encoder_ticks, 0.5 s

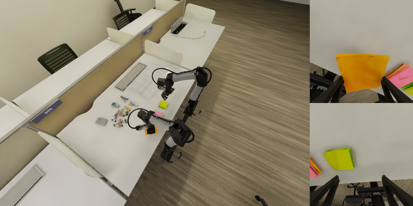R joints 14 88 61 -64 0 20, 242 -168 85, -2 -1 -100, -10 -100 1, 93. L joints -8 78 48 -59 1 -50, 209 196 68, 1 -2 -100, 67 -75 2, 75. Camera -5 473 1016, 28 -46 -84, -85 -52 0
2209,3048,2738,1320,2049,2275,93,1953,2937,2596,1374,2062,1480,75

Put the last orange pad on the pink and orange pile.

2027,3007,2718,1319,2047,2085,93,1737,3034,2702,1370,2064,1505,64
